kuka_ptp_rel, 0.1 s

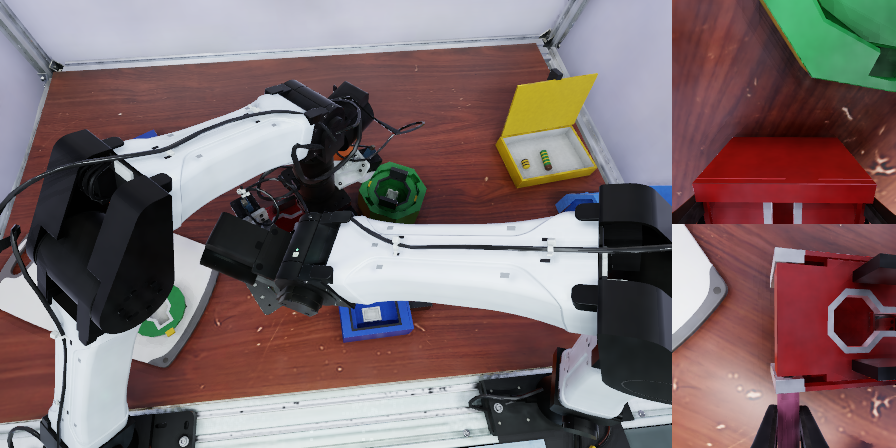R joints 66 109 77 -38 16 34, 212 73 65, 38 20 -91, 48 -88 1, 13. L joints -43 127 103 -64 0 18, 321 9 37, 4 -2 -100, -88 -48 -2, 84. Camera 10 11 617, 44 -5 -90, -9 -100 0

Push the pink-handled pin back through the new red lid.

R: GRIP(6.5)
L: GRIP(73.7)
